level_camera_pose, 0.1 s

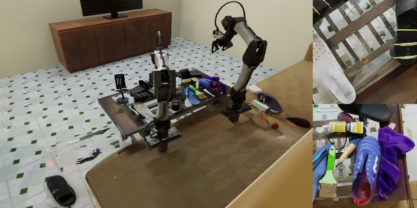R 422 509 1409, -25 87 43, 87 1 48, 93. L 21 617 1124, 3 91 42, 100 -1 -4, 89. Camera 826, 0 56 83, 100 1 0
R605627602475587543587501548093 L505654531503591542600499496089

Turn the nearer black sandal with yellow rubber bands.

L516662536507590544599500484088
